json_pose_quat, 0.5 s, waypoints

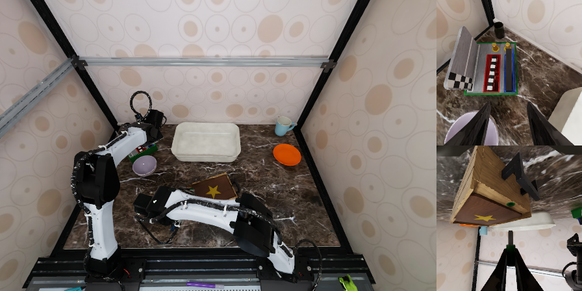R 239 43 153, 70 -25 -67, 37 93 3, 13. L 537 285 134, 54 44 -72, 62 -78 -1, 56. Camera -58 -53 795, 64 -2 -77, -1 -100 1
{"right": {"position": [0.239, 0.043, 0.153], "rotation": [0.403, 0.178, 0.896, -0.062], "gripper": 0.013}, "left": {"position": [0.537, 0.285, 0.134], "rotation": [0.127, -0.876, -0.305, -0.351], "gripper": 0.056}}

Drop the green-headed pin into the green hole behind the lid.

{"right": {"position": [0.238, 0.048, 0.129], "rotation": [0.415, 0.157, 0.893, -0.072], "gripper": 0.000}, "left": {"position": [0.538, 0.285, 0.133], "rotation": [0.125, -0.877, -0.305, -0.350]}}
